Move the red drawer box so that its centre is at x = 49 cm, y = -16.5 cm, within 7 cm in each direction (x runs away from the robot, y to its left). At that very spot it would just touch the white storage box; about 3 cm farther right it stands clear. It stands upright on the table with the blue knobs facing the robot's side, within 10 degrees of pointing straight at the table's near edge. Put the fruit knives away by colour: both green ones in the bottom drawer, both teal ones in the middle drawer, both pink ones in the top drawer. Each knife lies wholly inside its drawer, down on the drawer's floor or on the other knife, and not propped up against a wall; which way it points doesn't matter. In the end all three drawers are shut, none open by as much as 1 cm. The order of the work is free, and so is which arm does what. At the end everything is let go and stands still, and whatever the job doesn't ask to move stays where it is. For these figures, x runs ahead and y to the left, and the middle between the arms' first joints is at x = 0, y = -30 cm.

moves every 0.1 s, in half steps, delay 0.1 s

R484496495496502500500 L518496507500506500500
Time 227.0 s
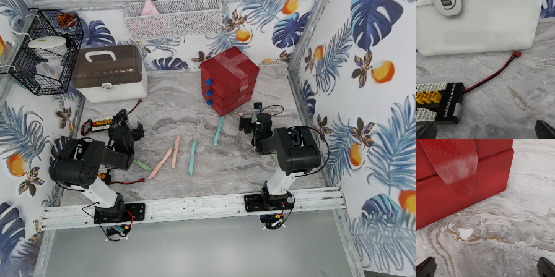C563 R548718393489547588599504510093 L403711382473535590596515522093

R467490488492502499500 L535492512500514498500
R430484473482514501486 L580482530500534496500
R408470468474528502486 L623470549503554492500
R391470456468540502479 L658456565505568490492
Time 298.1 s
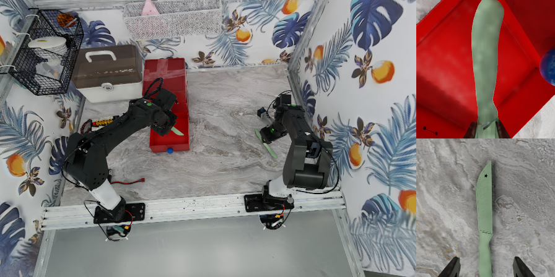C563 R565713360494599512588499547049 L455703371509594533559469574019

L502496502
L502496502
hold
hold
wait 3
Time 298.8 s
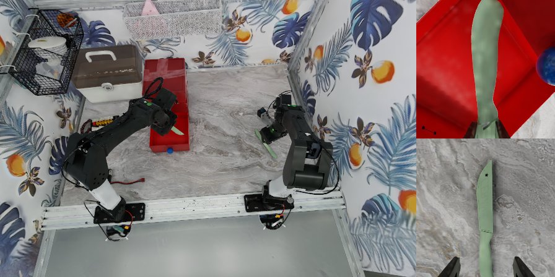C563 R565713360495599513588499547049 L455702372509594533559468574019

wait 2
R494520506 L497522490496504504490
R489538511500500502500 L493548479492510505490
R487554517 L491566479489510509490
R490560523 L489582479485508513490
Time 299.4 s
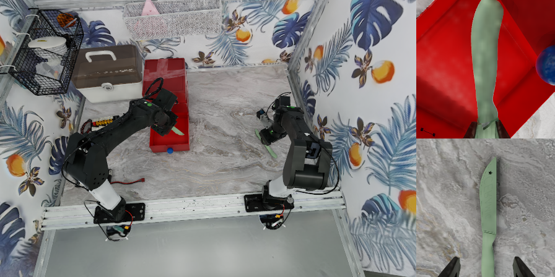C563 R564716359494599512588500547049 L455704371509594533561469573019

R494554524 L493584487485506513490
R496540524 L495584490487504511490
R498530524 L493572489487502509490
R496530522 L491560487489502509490
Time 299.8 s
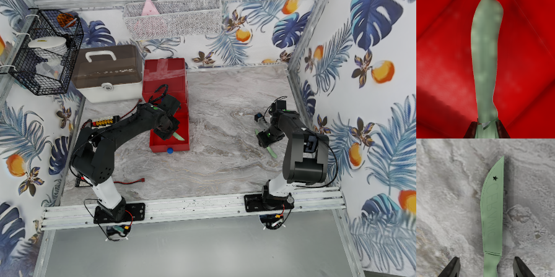C563 R563723360494599511588500547049 L455714370505596527563476573019

R497528516 L493538491494500506514
R497526514 L494524494496500504513
R497526510500502500493 L495518492496500504518
R497528508500502500493 L495518492496500504508
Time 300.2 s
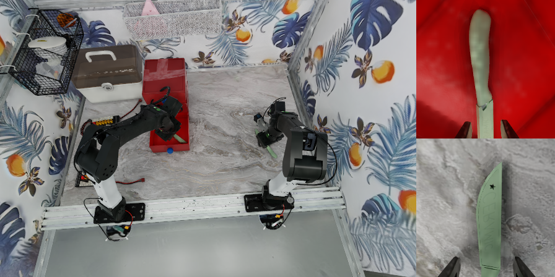C563 R563725362494599513588500547048 L456717371505596527563476574032

R496528504498502500479 L495500492498500502505
R496530500496500500483 L495482492500498498500
R496530498496500500474 L493440489504498494500
R496530496494500500482 L491396489509498491500
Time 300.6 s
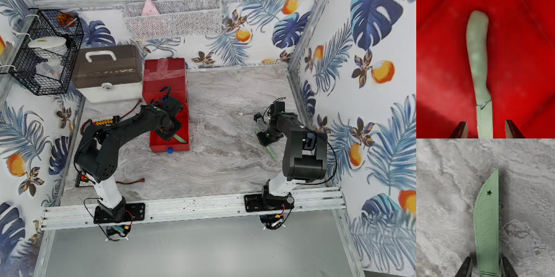C563 R563726363494599514588499547023 L456717371505596527564476573038

R498522496494500498482 L445386478507492492500
R500516498494500498482 L398402465498486496500
R492500501496494498482 L353444452486484503507
R482484505498488498490 L331474444475486508507
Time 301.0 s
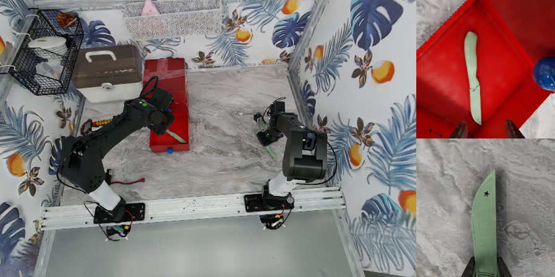C563 R563726363493599515588499547018 L449699372508593536559466574040

R439460512502466498490 L348488439471492508507
R404436523508444499490 L368488439472498504500
R370422531516426499490 L398488443476502500500
R355420532520420499490 L419486448480502499500
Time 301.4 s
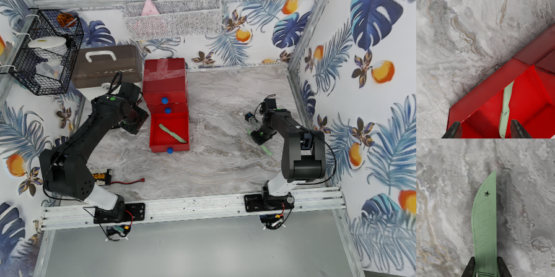C563 R552721364491599513578498563018 L423694368500596529551475582048

R350430524520418501490 L449486456486502497500
R348436520518416501490 L468486466490502495500
R346442519520418499490 L486490473494502496500
R344450519518418499490 L495492480496502496500
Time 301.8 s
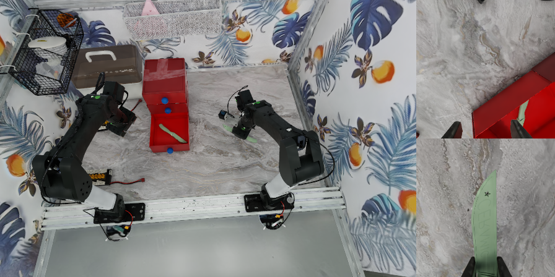C563 R527709367482597519543490590018 L414692364499597523550480584048

R343460515518418497490 L501494484496502496500
R343464513520420495490 L501496484496502494500
R339466513524420496490 L501496486496502494500
R337468511526420496490 L501496486498502494500
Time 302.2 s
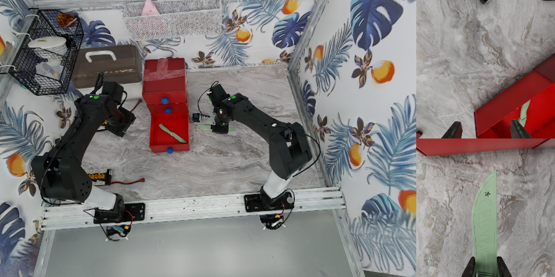C563 R501702369474595519501480598018 L414692363499597523550481584048

R337474513529422492490 L501496486
R337478513531422490490 L499496486
R349490512533428488490 L499496486
R363500511533432488490 L499496486
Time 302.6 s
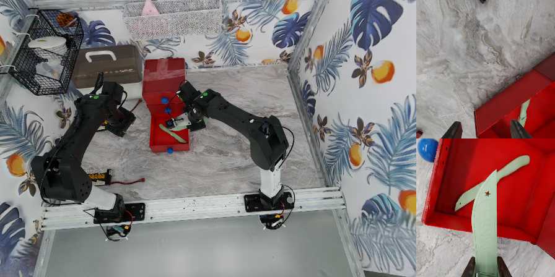C563 R473696369465592519461468586018 L414692363499597523551481584048

R391516511531444486490 L499496486
R411524514529454488490 L499496486
R443532514521470489490 L499496486
R465532516517482491490 L499496486
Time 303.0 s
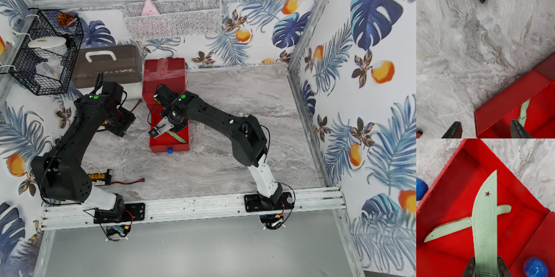C563 R455697368463591519437460567018 L414692363499597523551481584048

R479522519512492495490 L499496488
R483510519510496499490 L501498488
R483506519510498501490 L501502490
R481506519508498501490 L503504490
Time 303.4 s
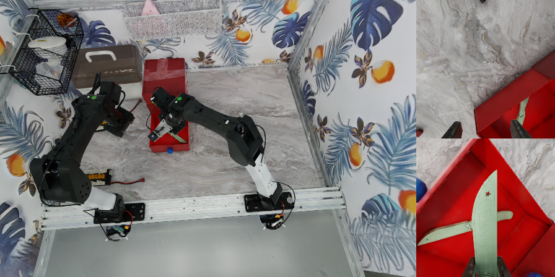C563 R454700368465591519432461562018 L413691363500597524550479584048

R481506519508500501490 L501504492
R481506519508500501490 L501504492
R483510517508500501490 L501504492
R483510515506500500490 L501504492
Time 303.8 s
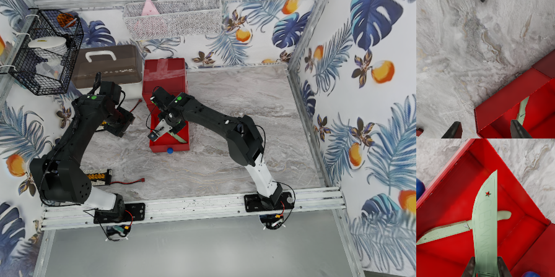C563 R454699369464591520432460561018 L414691363501597523550479584048

R483510515506500500490 L501504492
R485510515506500500490 L501504492
R485510515506500500490 L500504494
R483510515506500500490 L498506494
R483510515506500500490 L498506496
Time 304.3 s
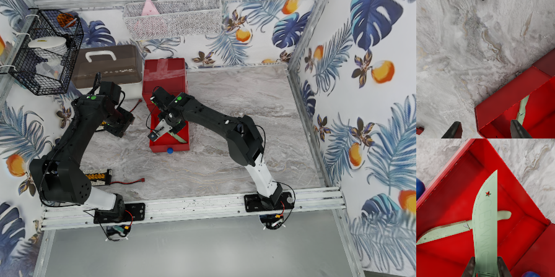C563 R454699369464591520432460561018 L414691362501597523550479584048

R483510515506500500490 L498506496
R485510515506500500490 L500504498
R485510515506500500490 L500504498
R485508513506500500490 L500504498
R485504513506502500490 L500504498
R485504513506502502490 L500504498
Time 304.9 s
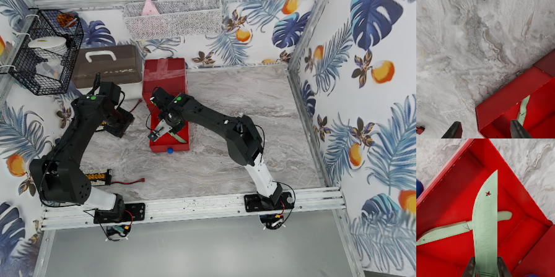C563 R454700369465591520432460561018 L414691362501597523550480584048

R487504511506500502490 L500504498
R487504511 L500504498
R489504509 L500504498
R489506509
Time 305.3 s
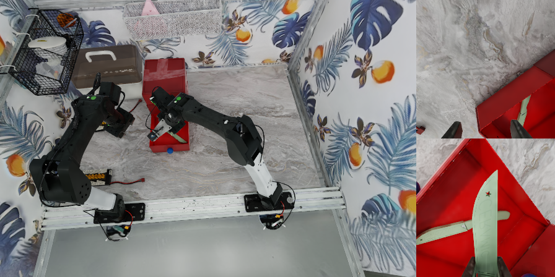C563 R453700369464591521432459561018 L414691362501597522550480584048

R489506509
R489506509
R489506509
R489506509
R491506507
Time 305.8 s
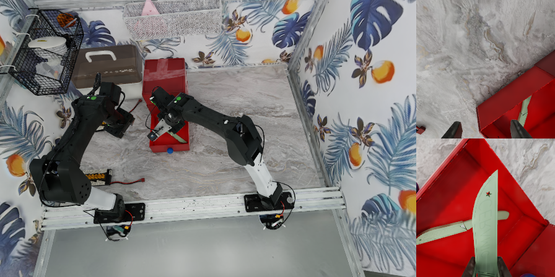C563 R453700370464591521432459561018 L414691361501597522550480584048

R491506507
R491508507
R492506505
R491506507
R494506506
R492506505
R493506508
R494506506
R494506506
R494506506
R497534516502502496490
R500562524503502492490
R500580522503500492490
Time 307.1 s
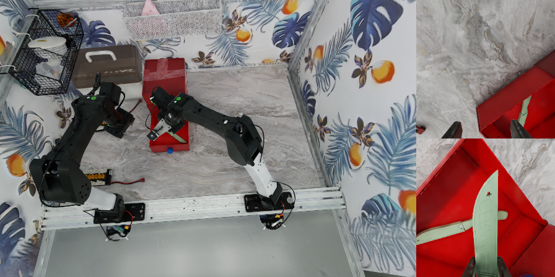C563 R452701370464591522432458560018 L414691361501597522550480584048

R505588518503500492490
R503578514
R497566516
R495552516
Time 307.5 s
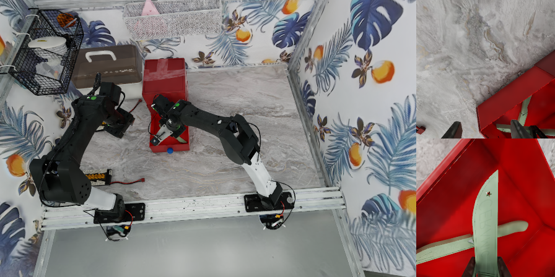C563 R453712370467592520429462560018 L414691361501597522550480584048

R495546514
R495526512504502502514
R493510510504502504513
R493502508504502504519
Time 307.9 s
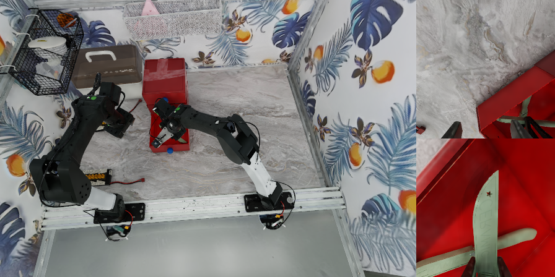C563 R452717371466592521430460559024 L414691361501597522550480584048

R496502506502500502508
R500482504
R500460504
R502414494500508504500
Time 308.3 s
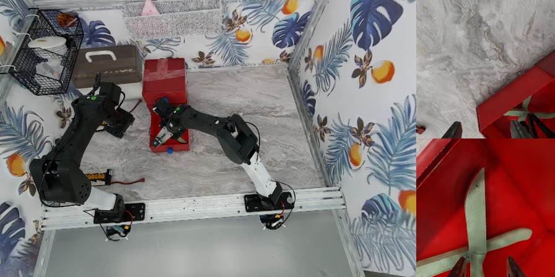C563 R452716371465591522430459559037 L414691361501597522550480584048

R507376486499516508500
R523390459495548520495
R535404434492574532495
R540438421489594543492
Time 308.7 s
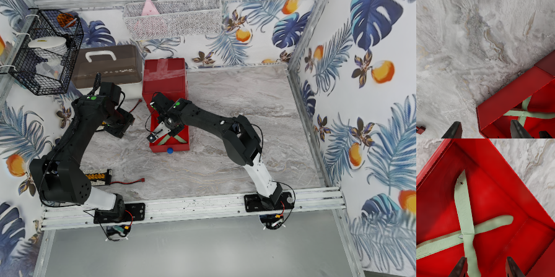C563 R453705369464590525439457567034 L414691362501597522550480584048

R531462430488604551495
R521482451488610559493
R516488465489614567495
R514492473489614575492
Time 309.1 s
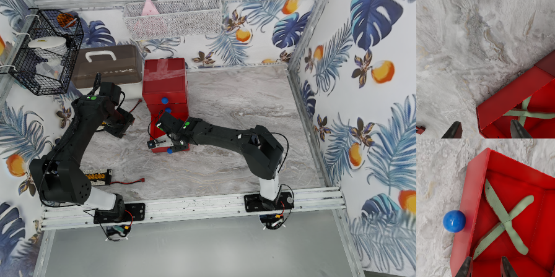C563 R460703352463586535481456588025 L414691362501597522550480584048

R510490477490612582495
R505492484490610588493
R503496492490608592495
R502502506492602592494
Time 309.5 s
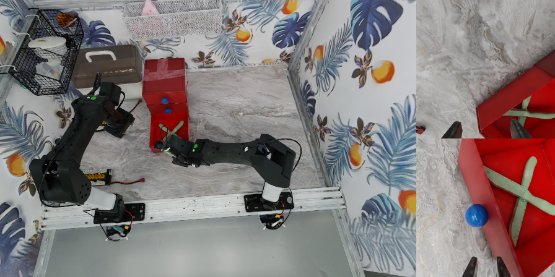C563 R465710344462579549536465586016 L414691362501597522550480584048

R499506516492596592500
R493494544498582580500
R487488565501570566500
R484484583509550549500
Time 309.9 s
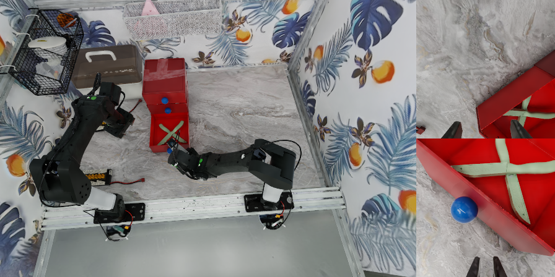C563 R467715343460569561576487564012 L414691362501597522550480584048

R490484590512536533500
R490478614522530530500
R485472627530526528500
R484468649540528529500
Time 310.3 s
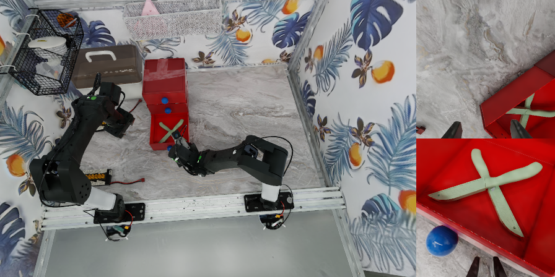C563 R466717354462562569586497551012 L414691362501597522550480584048

R483460661546528529500
R485452657548528527500
R486446651548528527500
R489442628544524525500
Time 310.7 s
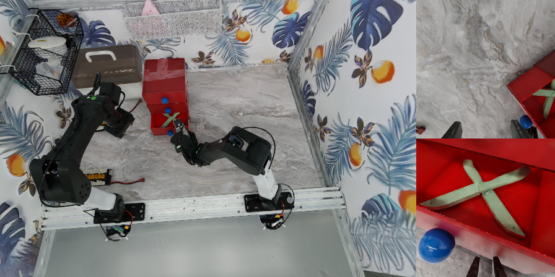C563 R464720374465549580591497541012 L414691362501597522550480584048

R491442608541522523500
R494444584533516520500
R497446572527514518500
R502450562521512515500
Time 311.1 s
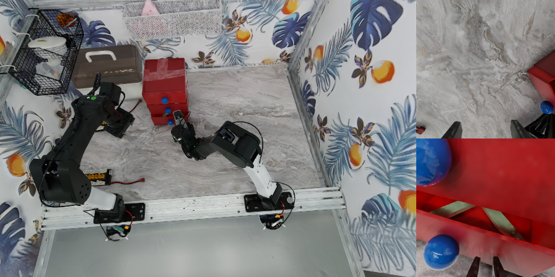C563 R462718387468536588593497536012 L414691362501597522550480584048

R502458556519512513500
R505464544515510513500
R506470536513510511500
R515464515511508511500
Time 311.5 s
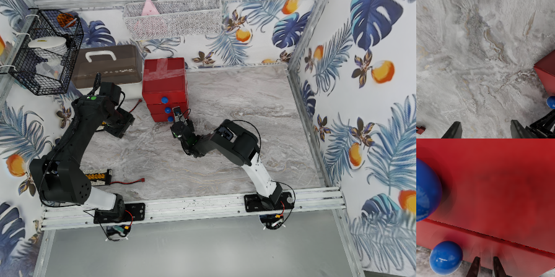C563 R461717391468532589594497534012 L414691362501597522550480584048

R522460496511504511500
R534442472509502511519
R541422453507498509519
R517398453511496513526
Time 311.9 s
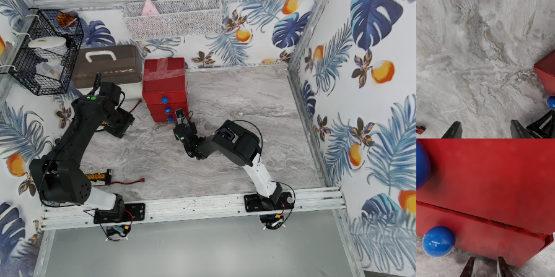C563 R465717388469534589594496535025 L414691362501597522550480584048

R493398453511494515517
R481430459509494511519
R486462465504496502511
R498476478502500500509
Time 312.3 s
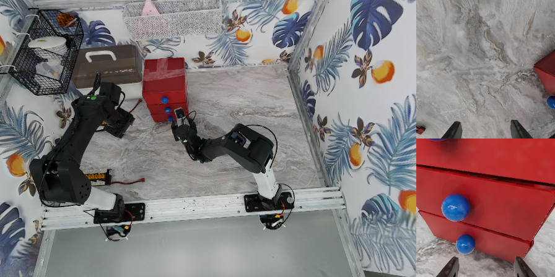C563 R463704381462528588592500540054 L414691362501597522550480584048

R505470484
R509466493504504504500
R510468497506504506500
R510474501506504504500
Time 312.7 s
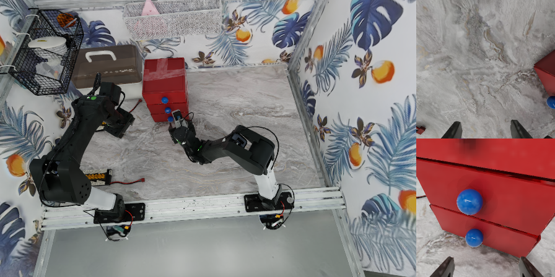C563 R462704379461529587591499541059 L414691362501597522550480584048

R510478501506504504500
R508476501506504506500
R508474503506504506500
R508474503506504506500
R508474503506504506500
R508474503506504506500
R508474503506504506500
R506474502506504506500
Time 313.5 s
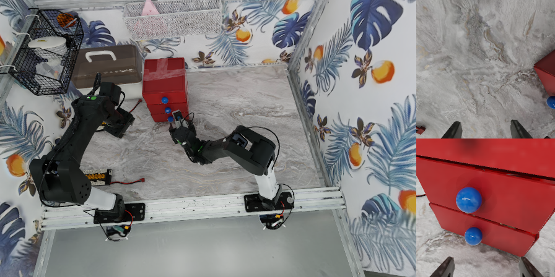C563 R463704378461530587591498542059 L414691362501597522550480584048

R504476504506504506500
R502482502504504504500
R502490502
R502492502
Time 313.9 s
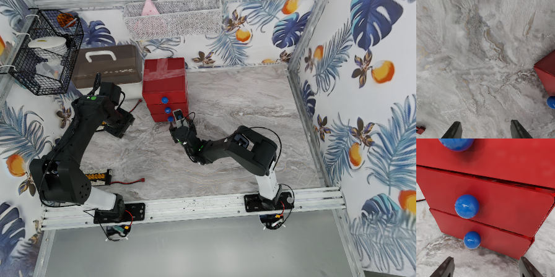C563 R463702378461528588591499540059 L414691362501597522550480584048

R500492502
R500492500
R500492500
R500492500
R500492500
R500492500
R498492500
R498494500
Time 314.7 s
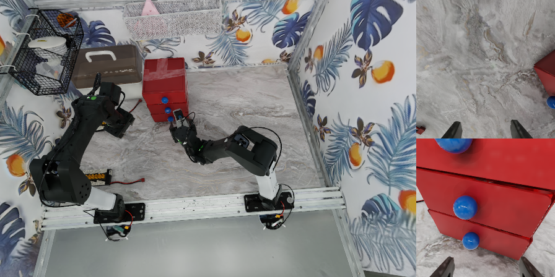C563 R464702379462527588592499540059 L414691362501597522550480584048

R498496500
R498496500
R498496500
R498496500
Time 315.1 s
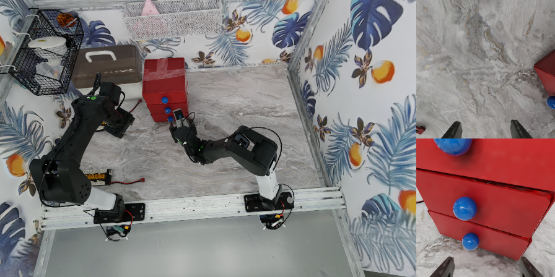C563 R464701379462527589592499539059 L414691362501597522550480584048

hold
hold
hold
hold
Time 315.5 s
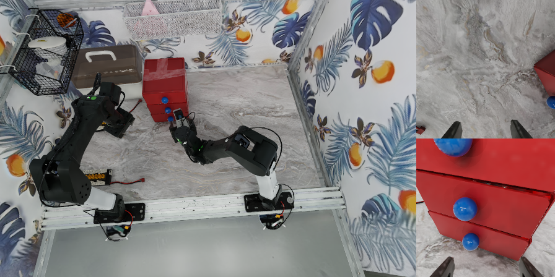C563 R464701379462527589592499539059 L414691362501597522550480584048

hold
hold
hold
hold
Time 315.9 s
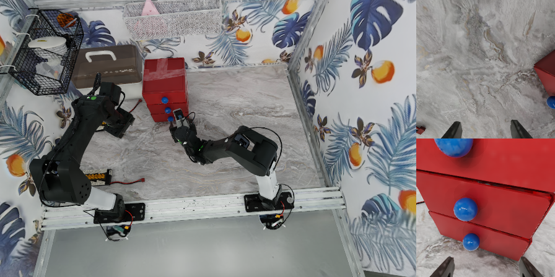C563 R464701379462527589592499540059 L414691362501597522550480584048

done
